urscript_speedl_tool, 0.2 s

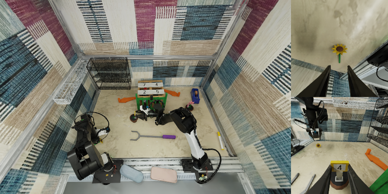R -93 784 468, -100 3 1, 1 -3 100, 37. L -387 823 275, -12 99 -6, 46 0 -89, 39. Camera 897, -2 77 64, 100 2 0

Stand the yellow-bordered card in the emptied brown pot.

speedl(in_tool([-0.037, -0.001, 0.002, 0.00, -0.03, 0.04]), a=5) # right
rq_move(255) # right
speedl(in_tool([0.000, 0.000, 0.000, 0.00, 0.00, 0.00]), a=5) # left
rq_move(149) # left
